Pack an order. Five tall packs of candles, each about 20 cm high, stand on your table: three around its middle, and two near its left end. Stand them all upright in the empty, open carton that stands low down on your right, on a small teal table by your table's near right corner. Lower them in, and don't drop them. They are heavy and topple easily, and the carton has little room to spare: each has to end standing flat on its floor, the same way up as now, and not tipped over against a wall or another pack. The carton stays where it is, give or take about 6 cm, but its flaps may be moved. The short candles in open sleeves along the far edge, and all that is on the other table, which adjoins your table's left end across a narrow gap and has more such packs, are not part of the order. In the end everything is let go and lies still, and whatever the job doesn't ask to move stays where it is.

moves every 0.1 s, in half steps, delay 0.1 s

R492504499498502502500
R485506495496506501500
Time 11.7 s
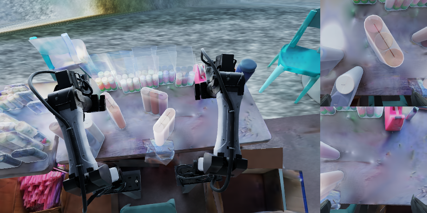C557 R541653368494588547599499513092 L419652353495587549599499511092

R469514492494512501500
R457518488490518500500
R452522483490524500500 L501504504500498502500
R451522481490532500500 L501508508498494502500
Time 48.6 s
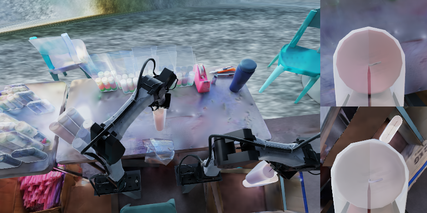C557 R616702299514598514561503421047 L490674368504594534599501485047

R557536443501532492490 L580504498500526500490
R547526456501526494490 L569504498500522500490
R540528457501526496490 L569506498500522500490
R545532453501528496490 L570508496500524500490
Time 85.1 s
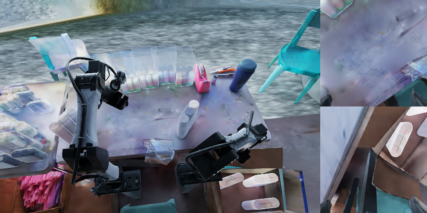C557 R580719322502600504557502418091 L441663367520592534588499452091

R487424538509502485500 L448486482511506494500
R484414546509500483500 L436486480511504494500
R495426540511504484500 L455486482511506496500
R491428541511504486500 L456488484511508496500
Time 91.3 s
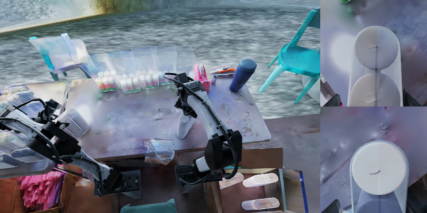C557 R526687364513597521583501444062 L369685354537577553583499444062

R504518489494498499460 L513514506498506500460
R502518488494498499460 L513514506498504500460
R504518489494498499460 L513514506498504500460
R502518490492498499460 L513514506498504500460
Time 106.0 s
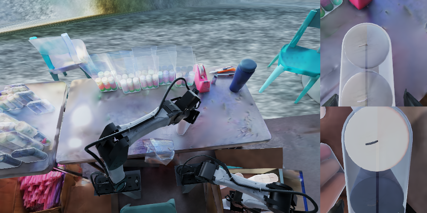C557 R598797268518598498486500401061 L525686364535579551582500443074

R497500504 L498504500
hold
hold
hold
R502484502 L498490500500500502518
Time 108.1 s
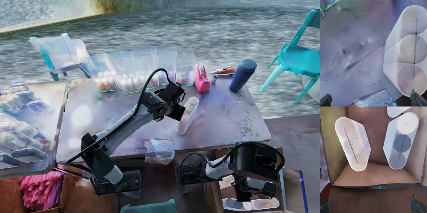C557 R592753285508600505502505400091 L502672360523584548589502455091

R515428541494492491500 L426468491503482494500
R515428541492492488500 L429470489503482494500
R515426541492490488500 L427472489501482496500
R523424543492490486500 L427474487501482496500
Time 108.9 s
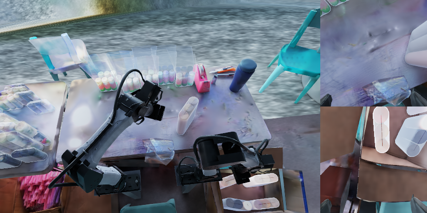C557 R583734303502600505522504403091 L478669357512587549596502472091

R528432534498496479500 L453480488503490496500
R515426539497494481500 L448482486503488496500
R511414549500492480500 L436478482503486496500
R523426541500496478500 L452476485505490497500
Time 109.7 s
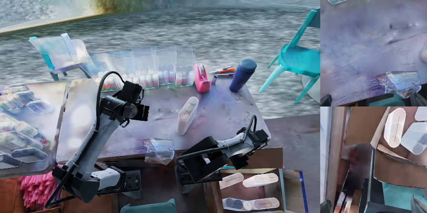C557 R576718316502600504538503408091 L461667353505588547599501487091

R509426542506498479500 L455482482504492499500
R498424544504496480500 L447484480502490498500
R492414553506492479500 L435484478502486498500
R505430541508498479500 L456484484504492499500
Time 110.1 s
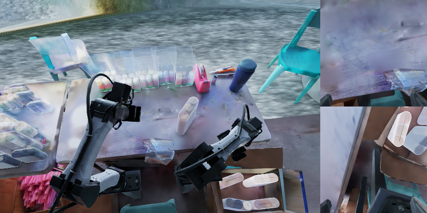C557 R572709322503600503546502411091 L452666350501589546600501495091

R501432539508500479500 L458484482504492499500
R491426541508496481500 L453486477502490498500
R484416552509492481500 L441486475502488498500
R484414556512492480500 L444484474504488499500
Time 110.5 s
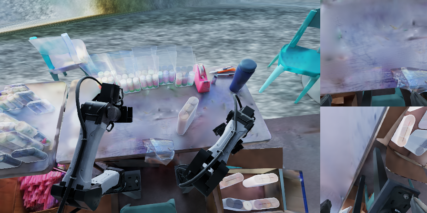C557 R567701328504600503553501415091 L443665347498590544600501503091

R480416555511494482500 L448486474504490499500
R476420553511494484500 L452488475504490501500
R474422554511494484500 L454488475504490501500
R470422555513494484500 L456490476502492500500
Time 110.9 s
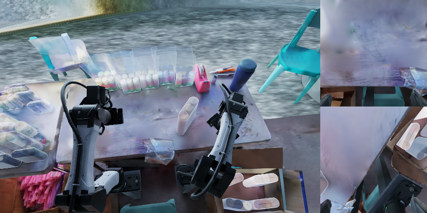C557 R560691336507600505562500421091 L434664344494590543599501513091

R467422557513494484500 L456490476502492500500
R484440542513500486500 L473490483
R482444542515500486500 L475488483506496501500
R472444544513496486500 L471486481506494501500
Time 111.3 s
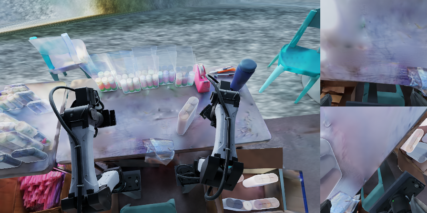C557 R553684343508599507568499427091 L426665341491591541598501519091

R457436555515492486500 L463488477504490501500
R473446546516496489500 L475488483504496501500
R469454547516498489500 L474486485506496501500
R460458550516494489500 L471486482506494501500
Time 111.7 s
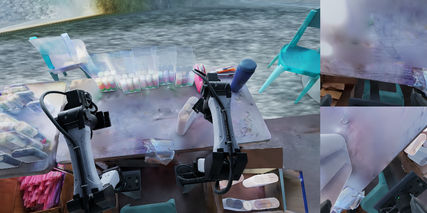C557 R545678349509599508574498433091 L421665338489591539597501526091

R449460558516490491500 L467486482506492501500
R463462548516494491500 L474484485506496501500
R470470543516498493500 L480484488506498503500
R474478540518498493500 L481484491506498503500
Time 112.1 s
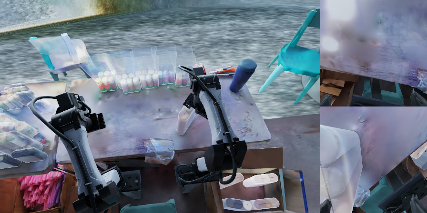C557 R536677356510599510580498440091 L415665335487592538595500532091

R475482536516498493500 L481482491506498503500
R479480537518498493500 L483482493506498503500
R483478536518500493500 L487482496508498503500
R488476534519500495500 L490480498508500503500
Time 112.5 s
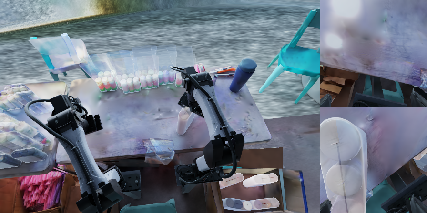C557 R530678358511599509582496443091 L412665333486592537594500535091

R490476533519502495500 L490480498508500503500
R492474531519502495500 L490480498508500503500
R490474531517500495500 L490480498508498503500
R490474533517500495500 L492480499508500503500
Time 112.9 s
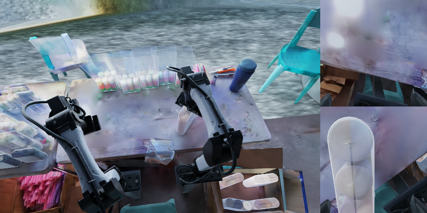C557 R528679360511599510583496444091 L411665332486592537593500536091

R492474531517502495500 L494480501508500503500
R499472526519502495500 L496480501506500503500
R502470525519504497500 L497480504506500503500
R504470523519504497500 L497478504508500503500
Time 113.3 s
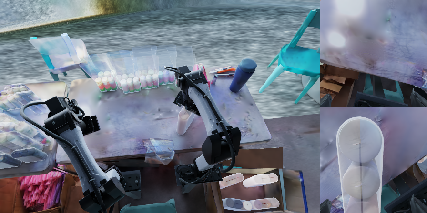C557 R526679362512599510584496446091 L410666332486592536593500537091

R504470521517504497500 L497476504509500504500
R504470521517504497500 L497476504509500506500
R503476517515502497500 L500480502508502503500
R503484509511502498500 L500486500506502503500
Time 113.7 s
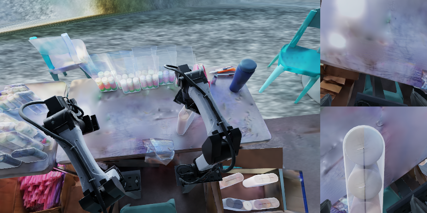C557 R527677364512598514583498445091 L410664332485592537593500537091

R502490502506502499500 L500492500
R502490500 L500496498
R500492500
R500496500
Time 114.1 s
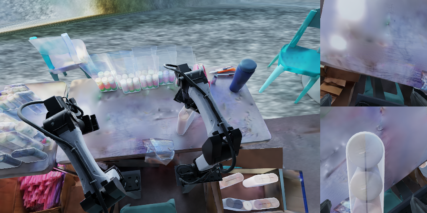C557 R527676365514598517583498444091 L410663332485591539593500536091

hold
hold
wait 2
R496510511
R494520523
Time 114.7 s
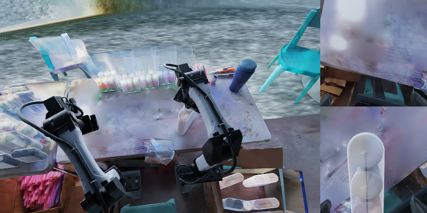C557 R527676365513597519583500444091 L410663332485591539593500536091

R494546519
R498572510492498499500
R503586492487498496500
R505580485487498496500
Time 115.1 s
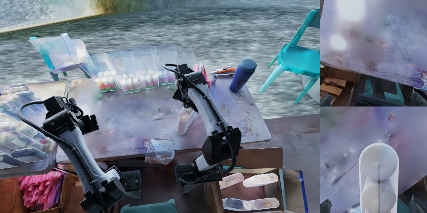C557 R526680369512597523583503444091 L410663332485591539593500536091

R504562487489498496500
R505550485491498496500
R504534487492498499460
R505524485492498499460
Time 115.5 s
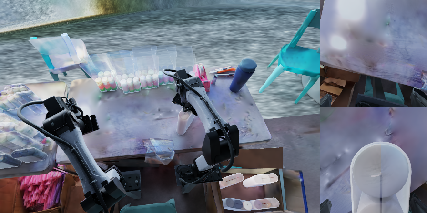C557 R526688369513597521583501444081 L410663332485591539593500536091

R504518487492498499460
R502516488494498499460
R502518488492498499460
R502518488492498499460
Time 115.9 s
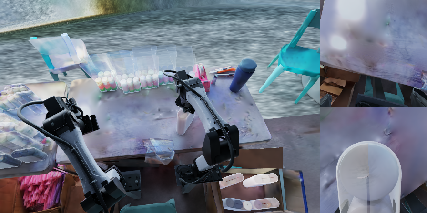C557 R526689369513597521583501444049 L410663332485591539593500536091

R502518488492498499460
R502500488494498499490
R502484490492498499490
R508460491
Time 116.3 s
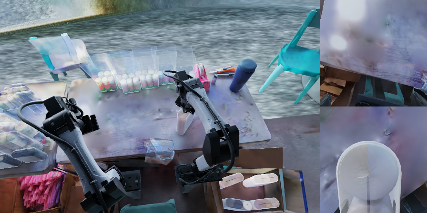C557 R526689369513597521583501444049 L410663332485591539593500536091

R516438491496502499490
R540430495506506501490
R560426503516512503490
R568424506522514500490
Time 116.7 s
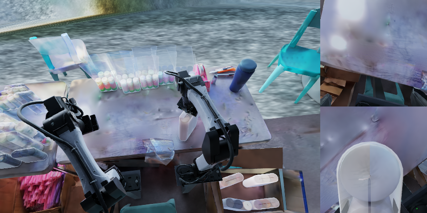C557 R529688362514599508582493443048 L410663332485591539593500536091

R576422497525514498490
R579424488525514496490
R586428485525514496490
R565440489521508496490
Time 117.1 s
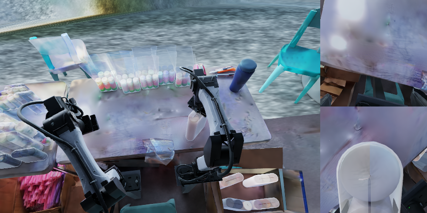C557 R541684359514599508575495434048 L410663332485591539593500536091

R564448483517508495490
R569454478515510497490
R583454470515514495490
R586456463514514492490
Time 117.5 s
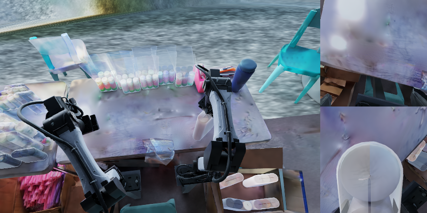C557 R552681356514599510569497428048 L410663332485591539593500536091

R584458460512512492490
R575460465511510494490
R574462465511510494490
R574462463511510494490
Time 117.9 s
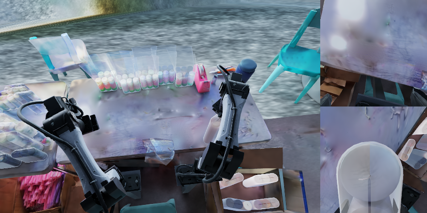C557 R566679349515599508560497420048 L410663332485591539593500536091

R568462463512510492490
R570464462512510490490
R570468462512510490490
R570470462512512490490
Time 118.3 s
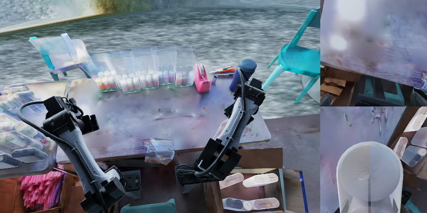C557 R577679341514599506552497415048 L410663332485591539593500536091

R570478460512510488490
R569486458510512490490
R569492456510512490490
R548484472508506489490
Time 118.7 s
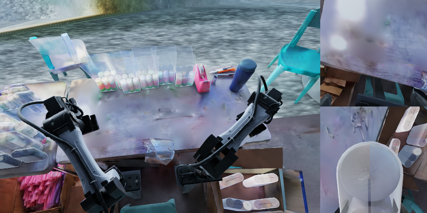C557 R588681333516599506542499409048 L410663332485591539593500536091

R548492472508504489490
R553500467508506491490
R563510455508512491490
R549500464504508491490
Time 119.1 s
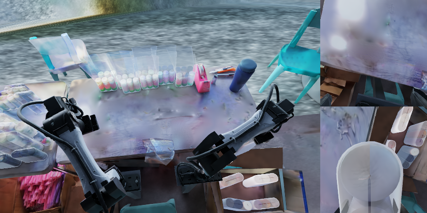C557 R595685326516598506536500407048 L410663332485591539593500536091

R545506467504506491490
R547510464506506489490
R557518453506510489490
R545506463504508491490
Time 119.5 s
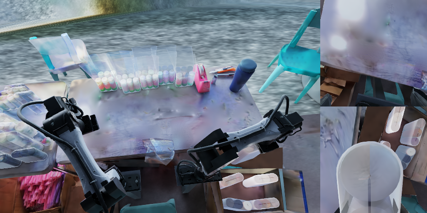C557 R601691319517598505529500404048 L410663332485591539593500536091

R541510465504506491490
R544516461504506489490
R553524453504510489490
R543510465504506491490
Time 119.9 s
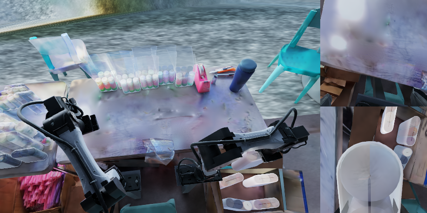C557 R606699311517598504523500403048 L410663332485591539593500536091

R539514464504506491490
R542518461504506489490
R549528452504510489490
R541514465502506490490
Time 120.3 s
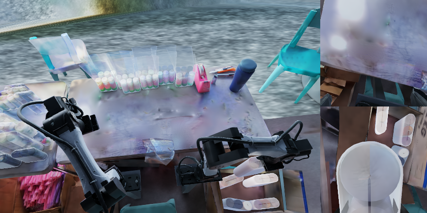C557 R610707303517598503517500401048 L410663332485591539593500536091

R537516466502504490490
R541520463502506488490
R549530452502508486490
R541516463502506488490
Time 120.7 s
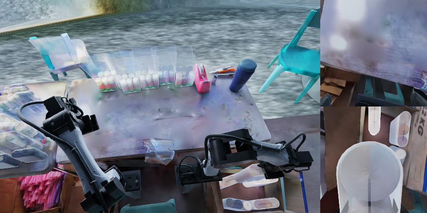C557 R613715297517598502512500401048 L410663332485591539593500536091

R535520464502504490490
R539526462502506490490
R546534458502506488490
R539522464502506490490
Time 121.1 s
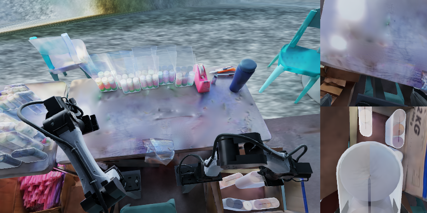C557 R615724290517598501507500400048 L410663332485591539593500536091

R533516475502502490490
R533512484502502488490
R535510484502502486490
R533504486502502488490
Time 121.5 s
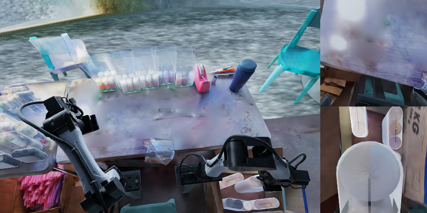C557 R616732286517599500505500400048 L410663332485591539593500536091

R531500487504500491490
R532496490502500488490
R534494490502500488490
R536492490502500486490
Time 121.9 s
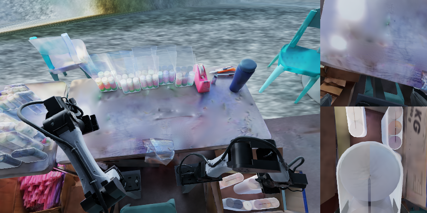C557 R616736285516599500504500400048 L410663332485591539593500536091

R535492488502502488490
R535492488502502488490
R532488492502500488490
R534482494502500488490
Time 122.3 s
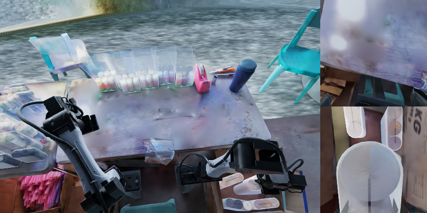C557 R617739284517599500503500400048 L410663332485591539593500536091

R534478494502500488490
R534476494502500488490
R534476494502500486490
R534476494502500486490
R534476494502500488490
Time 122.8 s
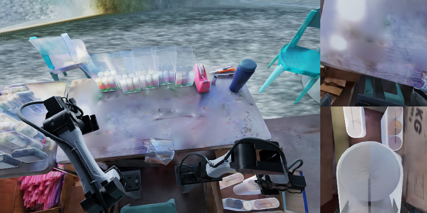C557 R617740284517599501503500400048 L410663332485591539593500536091

R529478497502500490490
R527478497500500490490
R525480498499500492490
R517486497
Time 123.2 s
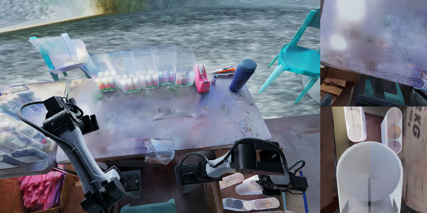C557 R619738284519598502503501400048 L410663332485591539593500536091

R511488498
R504492499
R502494500
R502494500
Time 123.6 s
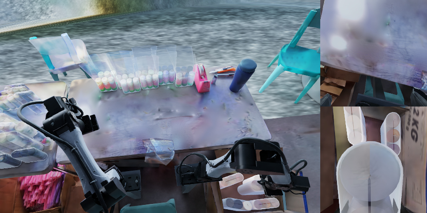C557 R621737283521598502503501400048 L410663332485591539593500536091

R502496500
R502494500
R502496500
R502496500
R500496500
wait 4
